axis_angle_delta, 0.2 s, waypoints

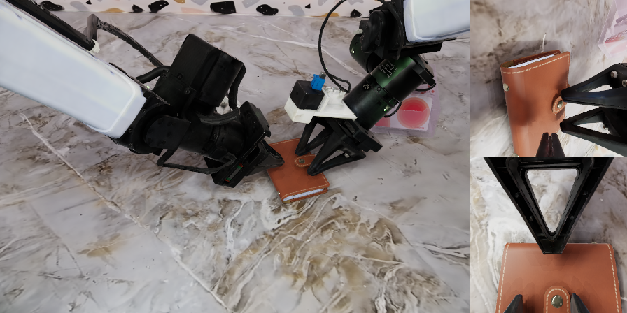R 313 -98 37, -29 64 -71, 93 37 -5, 38. L 296 -45 49, 28 -70 -66, 26 -61 75, 0. Camera -120 -14 517, 67 4 -74, 5 -100 -1

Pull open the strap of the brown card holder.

right position: 0.6 0.7 -0.6; rotation: 0.38 -0.82 -0.42 2.2; gripper: 3.8
left position: 0.2 -0.2 -0.2
